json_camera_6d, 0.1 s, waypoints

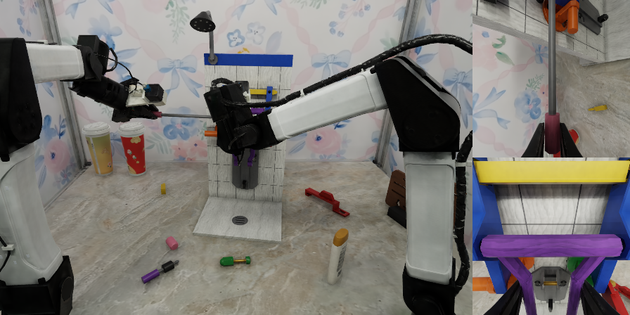R 20 -70 748, 14 -18 97, 99 6 -14, 58. L -218 -116 767, 58 26 78, -8 96 -26, 14. Camera 484, 1 -92 -40
{"right": {"position": [0.020, -0.070, 0.748], "rotation": [0.032, -0.981, -0.189, 0.989, 0.058, -0.136], "gripper": 0.058}, "left": {"position": [-0.218, -0.116, 0.767], "rotation": [0.813, -0.083, -0.576, -0.084, 0.962, -0.258], "gripper": 0.014}}

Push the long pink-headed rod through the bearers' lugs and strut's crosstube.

{"right": {"position": [0.020, -0.069, 0.748], "rotation": [0.024, -0.983, -0.182, 0.989, 0.051, -0.142], "gripper": 0.047}, "left": {"position": [-0.217, -0.134, 0.764], "rotation": [0.803, -0.047, -0.595, -0.088, 0.977, -0.196], "gripper": 0.000}}
